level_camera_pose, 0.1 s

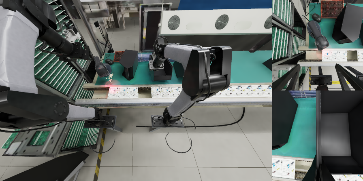R 133 452 481, -6 91 41, 100 4 7, 4. L -298 265 372, 1 88 47, 100 -1 1, 92. Camera 565, -2 85 52, 100 2 0
R533613370494591541600504507004 L425566343501588547600499501092

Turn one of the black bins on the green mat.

R535610377499587549600501502000
